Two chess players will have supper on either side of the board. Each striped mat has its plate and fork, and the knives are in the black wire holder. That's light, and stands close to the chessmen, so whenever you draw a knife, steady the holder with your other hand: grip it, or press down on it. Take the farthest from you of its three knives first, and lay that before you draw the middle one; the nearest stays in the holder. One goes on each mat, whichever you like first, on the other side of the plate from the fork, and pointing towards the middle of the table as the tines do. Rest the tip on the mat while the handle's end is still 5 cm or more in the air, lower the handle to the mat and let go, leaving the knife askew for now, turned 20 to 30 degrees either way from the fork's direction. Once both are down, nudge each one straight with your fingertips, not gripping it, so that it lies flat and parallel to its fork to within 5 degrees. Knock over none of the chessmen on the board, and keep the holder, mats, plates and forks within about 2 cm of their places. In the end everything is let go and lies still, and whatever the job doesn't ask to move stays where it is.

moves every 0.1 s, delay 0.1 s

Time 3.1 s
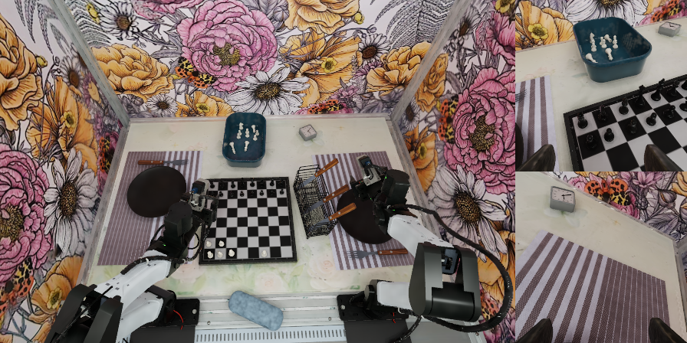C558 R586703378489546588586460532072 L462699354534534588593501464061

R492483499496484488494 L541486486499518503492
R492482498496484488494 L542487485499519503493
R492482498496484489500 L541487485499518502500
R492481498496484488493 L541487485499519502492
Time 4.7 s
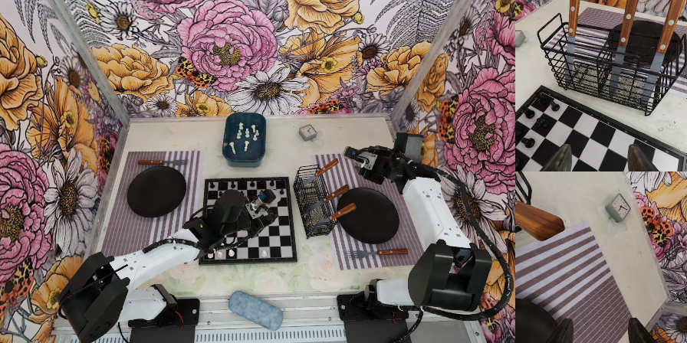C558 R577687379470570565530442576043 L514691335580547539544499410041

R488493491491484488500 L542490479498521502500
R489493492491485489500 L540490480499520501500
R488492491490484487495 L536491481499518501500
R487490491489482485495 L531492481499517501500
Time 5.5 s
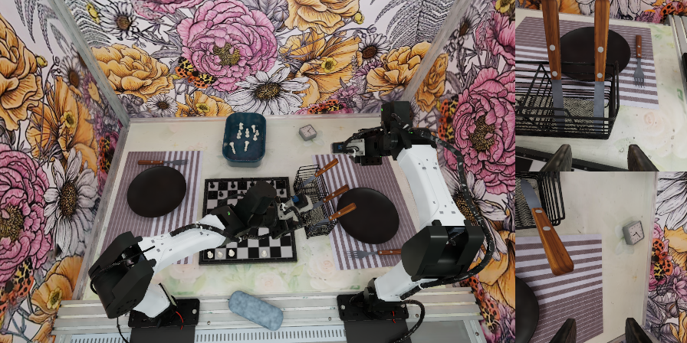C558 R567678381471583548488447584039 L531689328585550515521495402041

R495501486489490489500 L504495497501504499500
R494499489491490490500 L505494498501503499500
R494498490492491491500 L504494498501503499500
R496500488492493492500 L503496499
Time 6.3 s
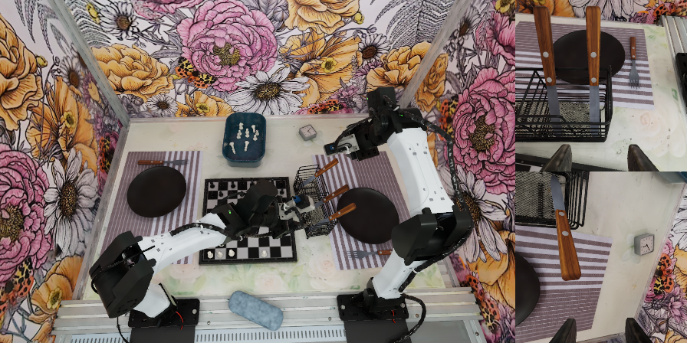C558 R562676380476590537468457584039 L532688327586549513517496402041

R499502490494497496500
R501503490495498497500
R502503491495499498500
R501502492496499498500
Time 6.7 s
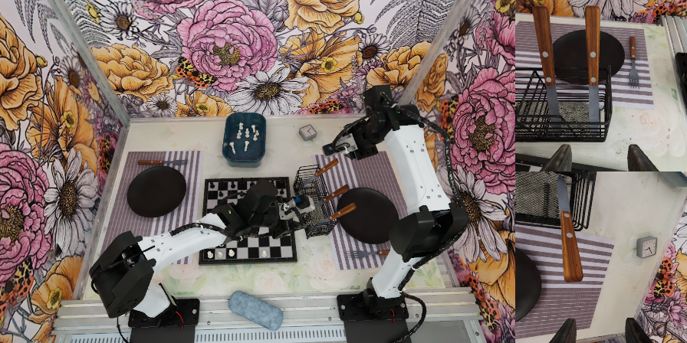C558 R562676379478591535465459584039 L532688327586549513517496402041

R501502492496499498500
R501502493497499498500
R500501496
R500501498
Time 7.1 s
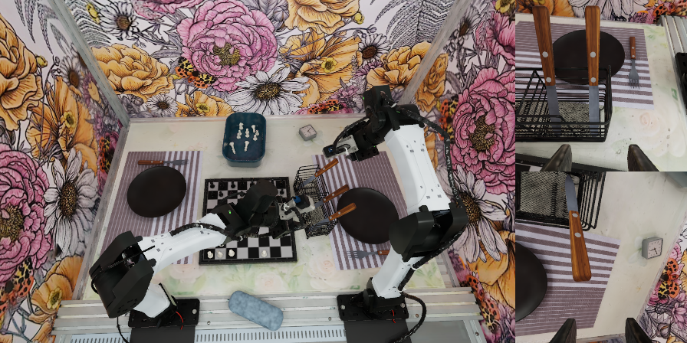C558 R562676377479592532464463585039 L532688327586549513517496402041

hold
hold
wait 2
R499507499498500498500 L506504498
R498514498495500495500 L512507496
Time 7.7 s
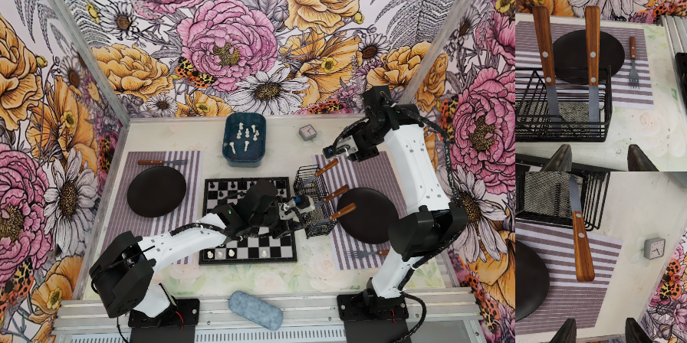C558 R562676377480593531463463585039 L532688327586549512517496401041

R495522497492501492500 L520511494
R494526496491501491500 L523509497501500499500
R497520496493502492500 L519502502502498497500
R498516496495503494500 L518497507503497496500
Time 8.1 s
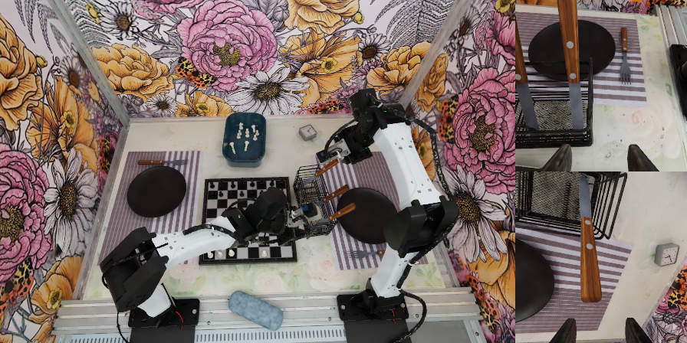C558 R559683377486596524458472586039 L538695323584553508513494401041

R498514496495504495500 L516494510503497496500
R497515496494504495500 L517494510503497496500
R496517496494503495500 L514495509502497496500
R499512497496503497500 L510494507502497496500
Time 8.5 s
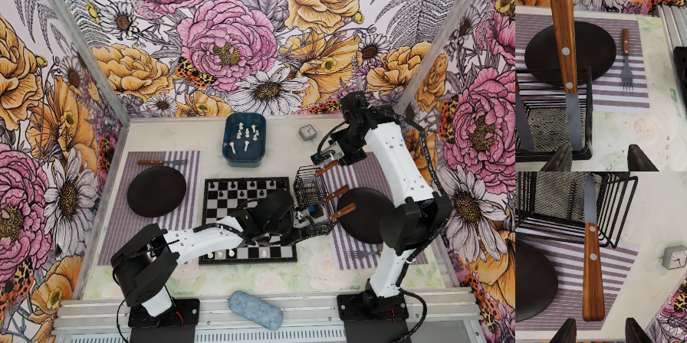C558 R558687376492598521457478588039 L542696324585552509514495401041

R500508497497503497500 L509495507502498497500
R500508497497503497500 L510497507502498497500
R498510497496503497500 L511498507502498498500
R496511497496503497500 L511499506502498498500
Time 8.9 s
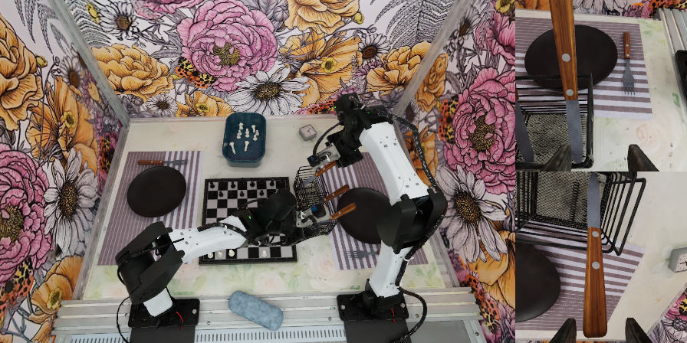C558 R557688376494598520457480588039 L544696324586551509514495401041

R498508497496503498500 L508498506501498498495
R501504497498502499500 L505498506501497498495
R502501498 L503497505501497499494
R502500498 L503497505
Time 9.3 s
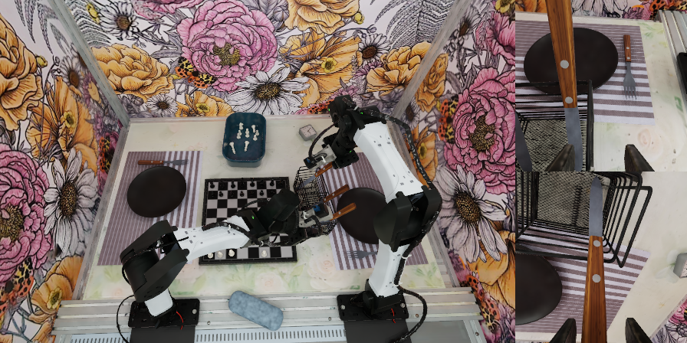C558 R556690376496598518457482589039 L545696325586550510514495401035

R503500497 L503497505
R503500497 L503497505
R502500498 L502497504
R502500498 L501497503
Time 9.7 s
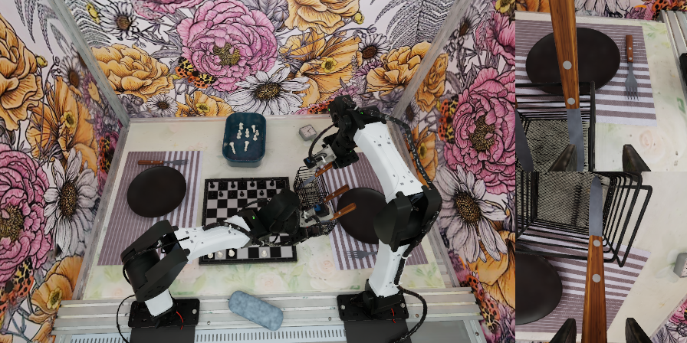C558 R556690376496598518458482589039 L545696325586551511515496401033

R501500498499501500495 L501497502501499499495
R501500498499501500495 L501497501501500499495
R500500499500501500492 L501497501500500499492
R500500500500500500492 L501498500500500499492
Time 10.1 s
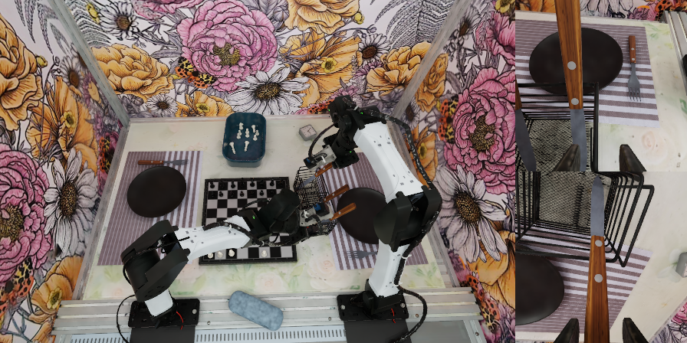C558 R556691376496598517459483590030 L545696326586550512516496401025

R500500500500500500492 L501498500500501499492
R500500500500500500492 L500499500500501499492
R500500500500500500492 L500500499500501500492
R500500500500500500492 L500500499500501500492
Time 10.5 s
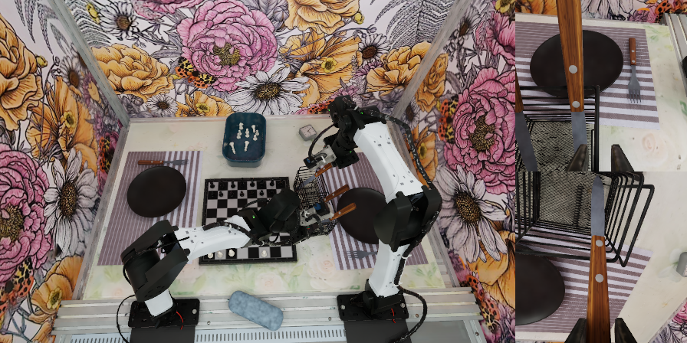C558 R556691376496598517459483590020 L546696326586549512516496401014

R500500500500500500492 L500501499500500500494
R500500500500500500492 L500501499500500500495
R500500500500500500495 L500501499500500500495
R500500500500500500495 L500501499499501500495
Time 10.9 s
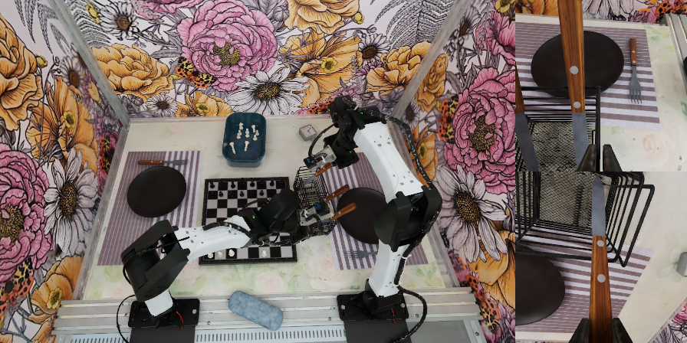C558 R556691376496598517459483590018 L546696326586549513517497401003

R500500500500500500506 L500501498
L500501498
L500501498
L500501498499501500506
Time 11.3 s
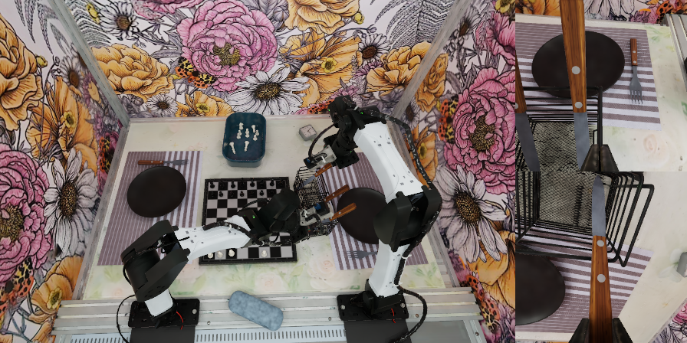C558 R556691376496599517459483590018 L546696326586549513517496401003

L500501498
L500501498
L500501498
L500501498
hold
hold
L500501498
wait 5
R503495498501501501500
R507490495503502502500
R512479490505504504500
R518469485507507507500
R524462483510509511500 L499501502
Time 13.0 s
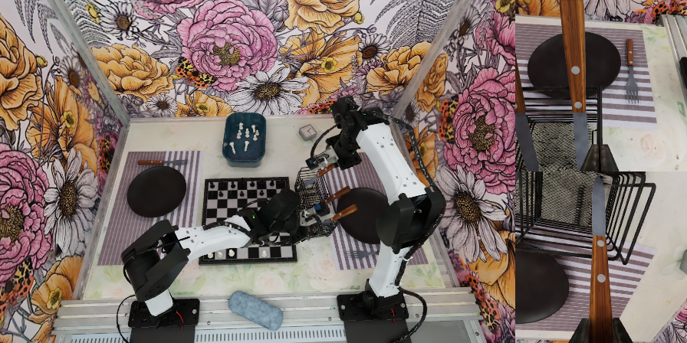C558 R560688374496598519462481591018 L546696326587549511515496401003

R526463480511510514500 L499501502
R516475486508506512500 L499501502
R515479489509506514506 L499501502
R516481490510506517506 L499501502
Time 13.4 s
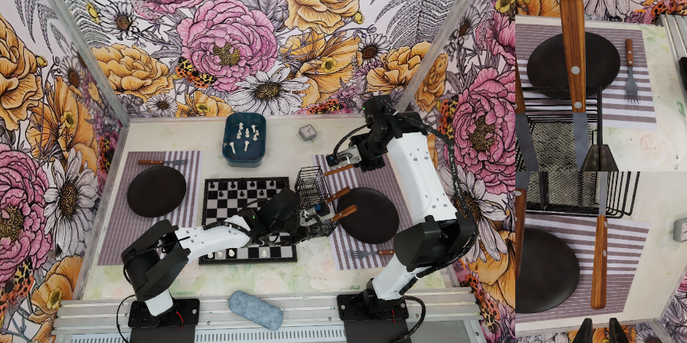C558 R569678368489595528475470592014 L546696326587549511515496401003

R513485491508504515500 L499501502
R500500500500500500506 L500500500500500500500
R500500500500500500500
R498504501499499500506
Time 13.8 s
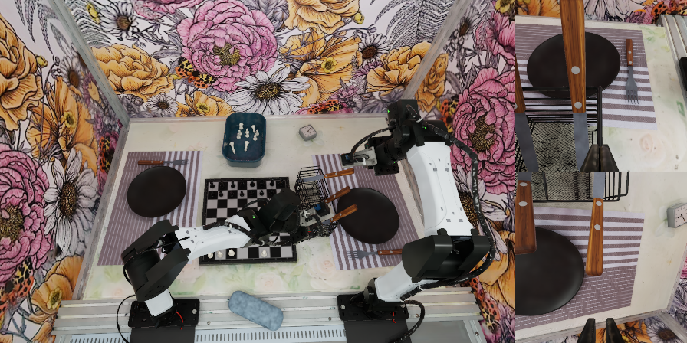C558 R573677365484594530481467593008 L546696326587549511515496401003

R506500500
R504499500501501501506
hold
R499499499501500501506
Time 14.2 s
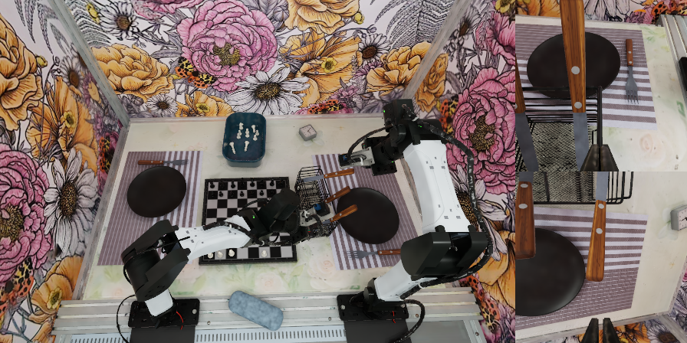C558 R574677365485594530483467593004 L546696326587549511515496401003

hold
R499498500501500501506
R499497501
R499496501502500501506
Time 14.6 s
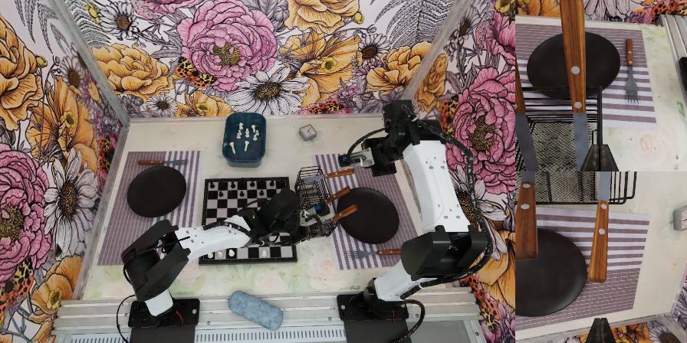C558 R574677365485594529483468593000 L546696326587549511515496401003

R499497501
R499498501
hold
hold
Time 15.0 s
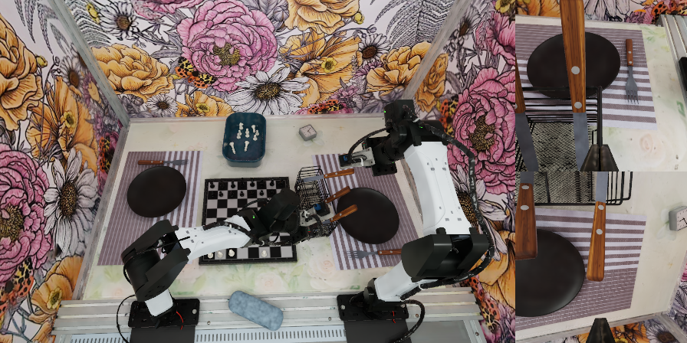C558 R574676365484594531483466593000 L546696326587549511515496401003

hold
hold
R496504501496503500540
R492507502494507500540
R486511503490511500522
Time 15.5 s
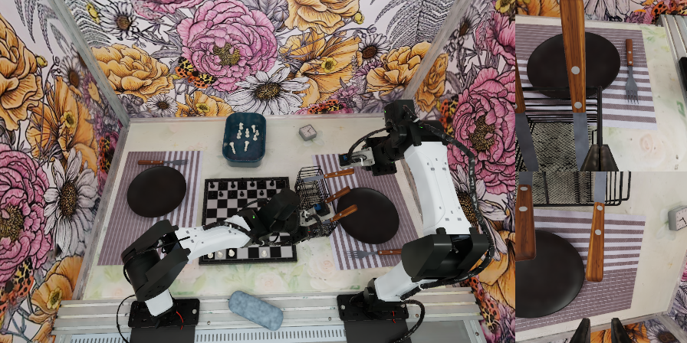C558 R573677365484594530487468594039 L546696326587549511515496401003

R484513504488513499500
R488512504489513498500
R493511501490512498500
R496510500492510497500
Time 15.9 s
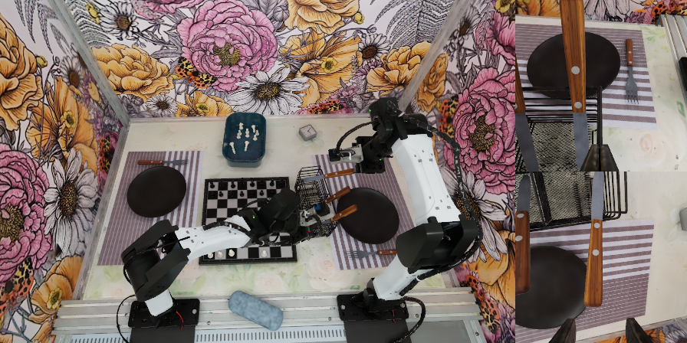C558 R569680366486596523496476597040 L546696326587549511515496401003

R496510500493508497500
R495510501494506497500
R497510502495504497500
R499510503497503497500
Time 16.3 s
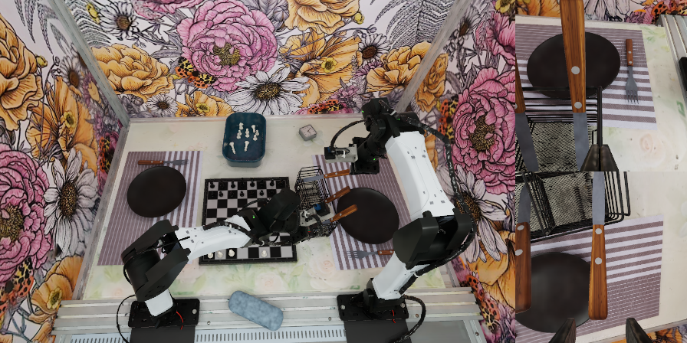C558 R567683366487597519503481598040 L546696326587549511515496401003

R500510502498502497500
R500509502498501497500
R500508501498500497500
R500506501498499497500
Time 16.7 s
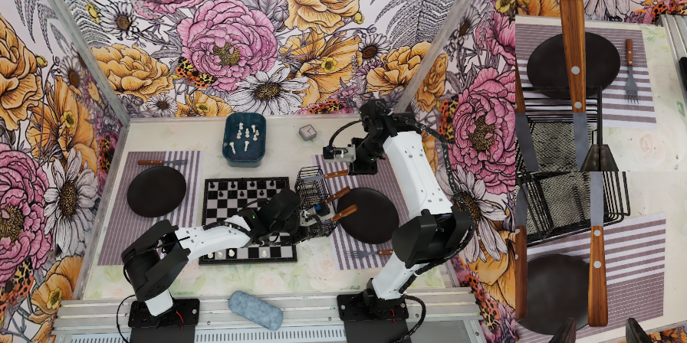C558 R567684367488597519505481598040 L546696326587549511515496401003

R500506501498499497500
R500506500498499497500
R500506500498499497500
R500506500498499498500
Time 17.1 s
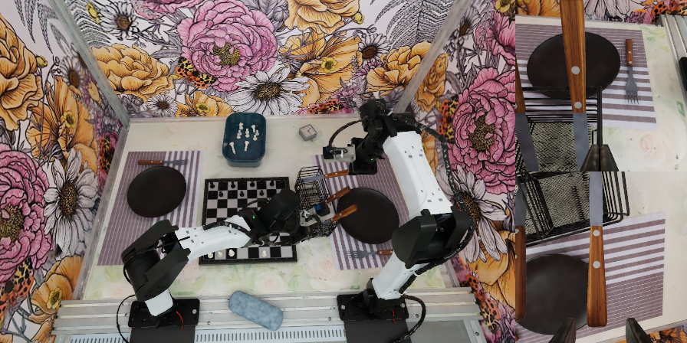C558 R567684367489597519504481598040 L546696326587549511515496401003

R501505500
R501504500
R501502500
hold
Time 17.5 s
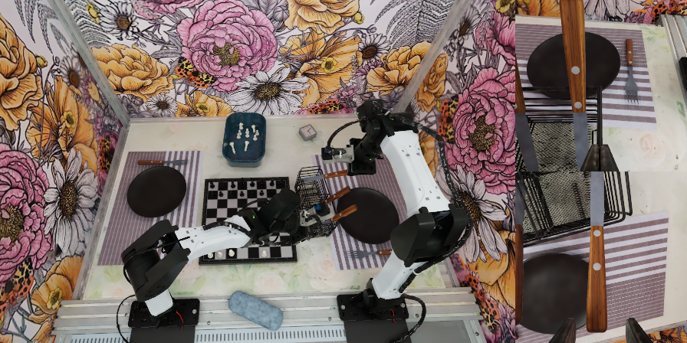C558 R567685367490598518504482598040 L546696326587549511515496401003

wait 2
R497504499
R495508499498499499500
R494511500
R494511502
R496511503500499500500
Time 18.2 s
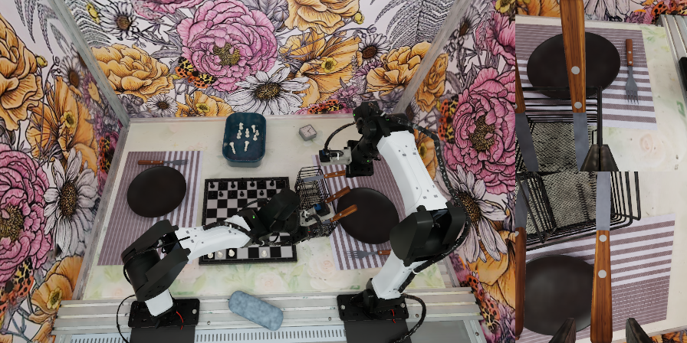C558 R566689366491598515501485599040 L546696326587549511515496401003

R497509503
R497508504
R497508504
R498507504
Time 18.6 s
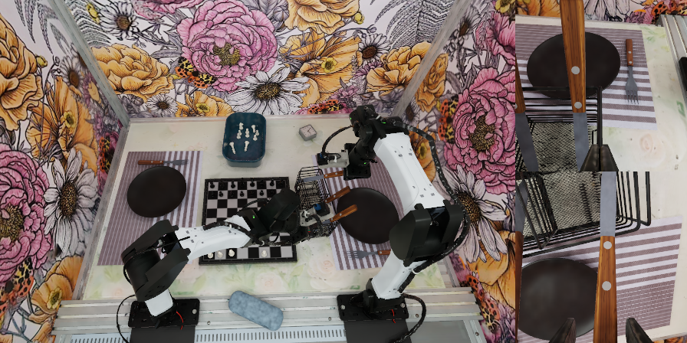C558 R565692366491599514501486599040 L546696326587549511515496401003

R498504504
R499501504
R499499503
R499499502
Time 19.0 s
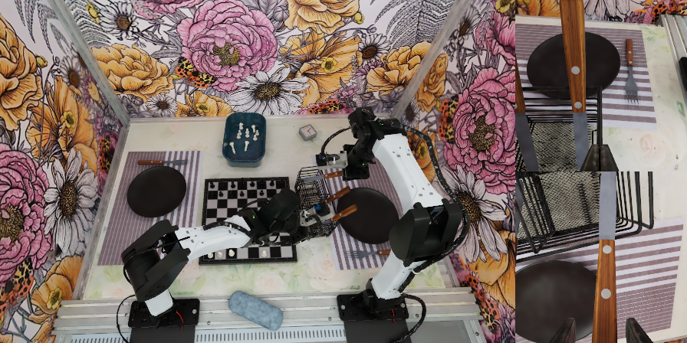C558 R565693367490598515501485599040 L546696326587549511515496401003

R499499502
R499499502501501500495
R499499501501501500495
R499499501501500500495
hold
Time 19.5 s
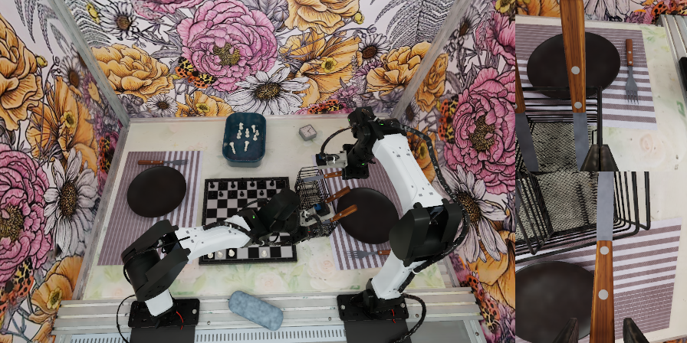C558 R565693367490598516501484599034 L546696326587549511515496401003

hold
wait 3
R500500499500500500495
R500499499500500500495
R500499500500500500490
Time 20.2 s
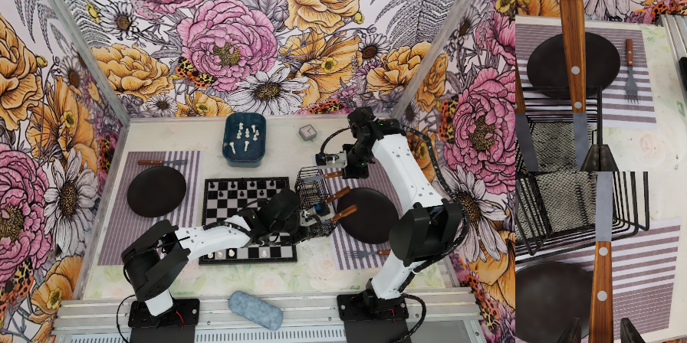C558 R565693367491598516501484599029 L546696326587549511515496401003

R500499500500500500490
R500499500500500500490
R500499500500500500490
R500499500500500500491
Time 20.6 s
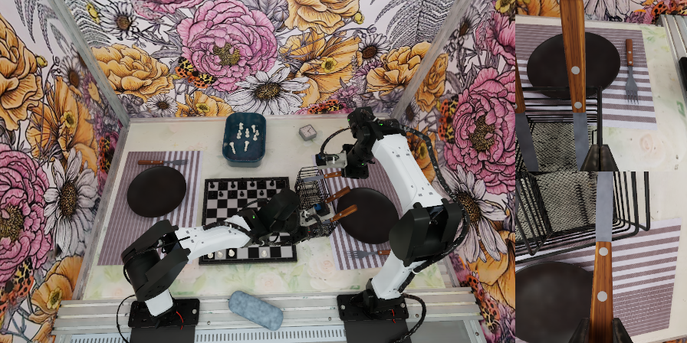C558 R565693367491598516501484599018 L546696326587549511515496401003

R500499500500500500495
R500499500500500500495
R500499500500500500495
R500499500500500500505
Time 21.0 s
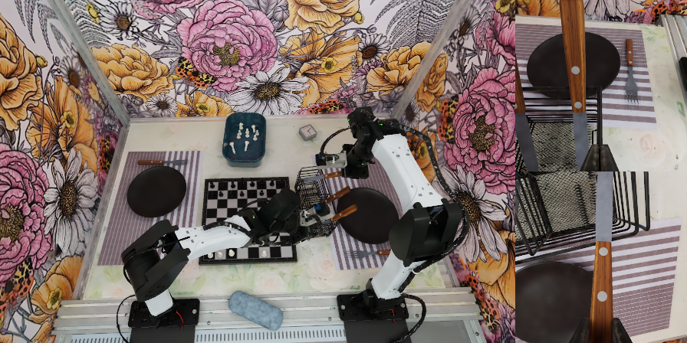C558 R565693367491598515501485599018 L546696326587549511515496401003

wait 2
R501496500
R502493499
R505486498500500498500
R508481498
R514478496502499500500
R519480492503498503500
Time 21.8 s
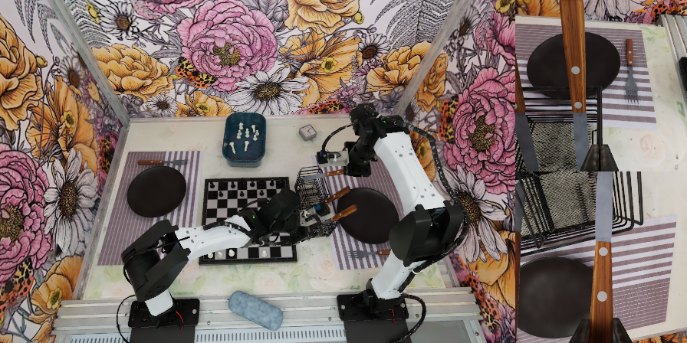C558 R566687367491598517501483599018 L546696326587549511515496401003

R526482488505496507500
R528477487509495511500
R530479486512493516500
R530485488513492519500
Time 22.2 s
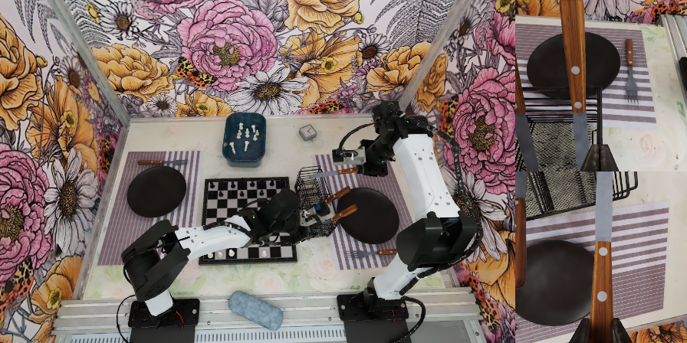C558 R577682364485596522503478597018 L546696326587549511515496401003

R532493494512491518500
R532496500512491516500
R522497504510490513500
R522502509507492510500
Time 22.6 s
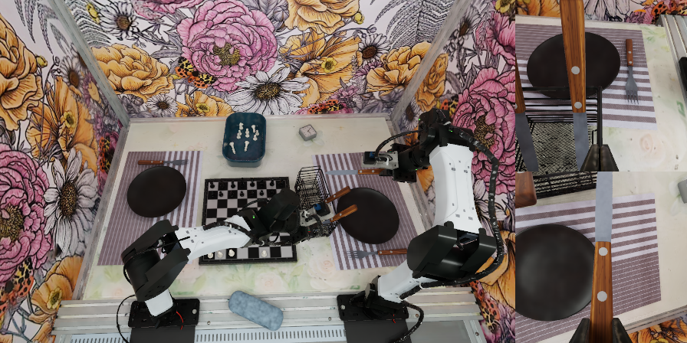C558 R591680361472591531506470595018 L546696326587549511515496401003

R524508515503494509500
R524508517502496507500
R520514522499501506500
R513519525496504504500
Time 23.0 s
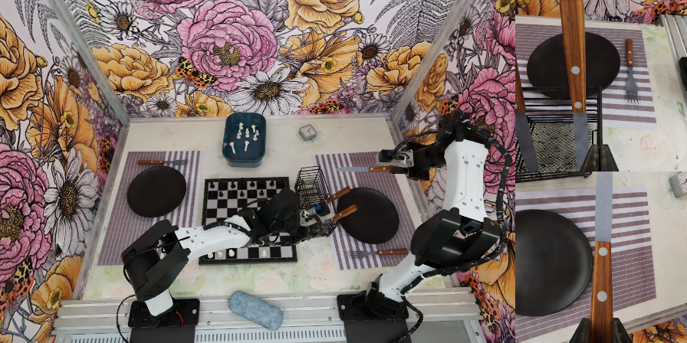C558 R600683366467589530506470595018 L546696326587549511515496401003

R509524530493507504500
R504530531490509503500
R500533531489511501500
R498534530488513500500
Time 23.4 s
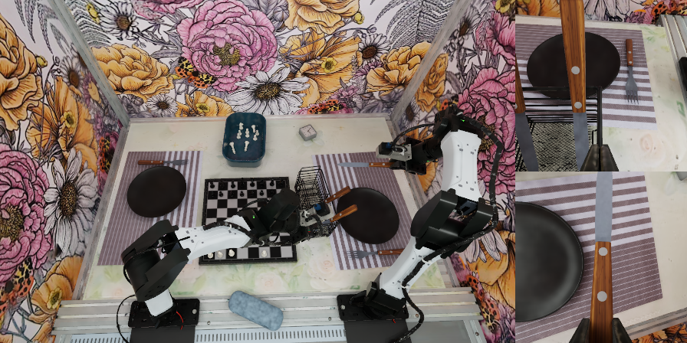C558 R601692375466591523512480597018 L546696326587549511515496401003

R496534530488514499500 L500500500500500500535
R496535530488514499500 L500500500500500500535
R495534528488514499500 L500500500500500500520
R497525519491511499500
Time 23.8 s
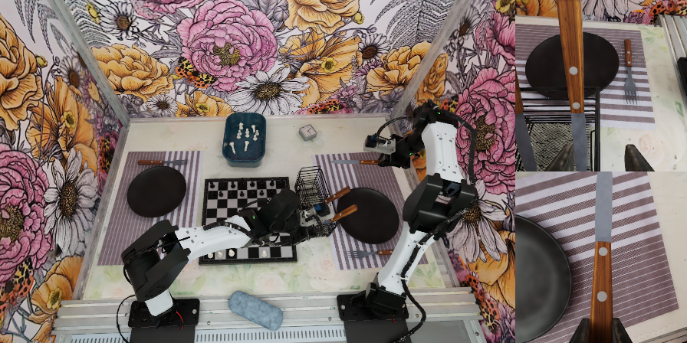C558 R599703385470594516522491597018 L546695325587549510514495401037

R498521515491511500500
R498517513492510500500
R499514512493508500500
R498513504494505501500 L499496502
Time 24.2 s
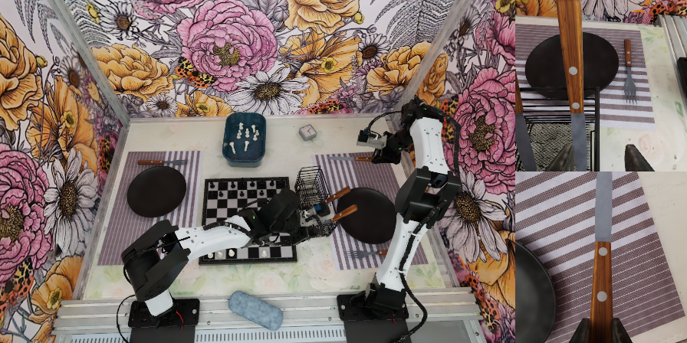C558 R598709392473595513531496595018 L546695325587549510514495401037

R498509497495503501500 L498491502
R499504496496502501500 L498488502
R500504497497502501500 L498483503501499500500
R500504497497501501500 L499479504
